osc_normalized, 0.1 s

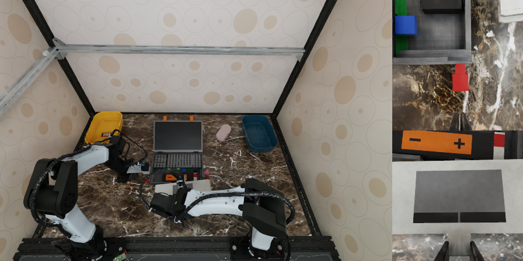R 163 -17 69, 49 -2 -87, 7 -100 6, 21. L 280 201 47, -1 -42 -91, -100 1 1, 3. Camera -129 -50 875, 65 -2 -76, -1 -100 2

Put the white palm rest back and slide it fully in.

[0.009, 0.021, -0.033, -0.005, 0.000, -0.004, 0.84, 0.000, 0.000, 0.000, 0.000, 0.000, 0.000, 0.94]
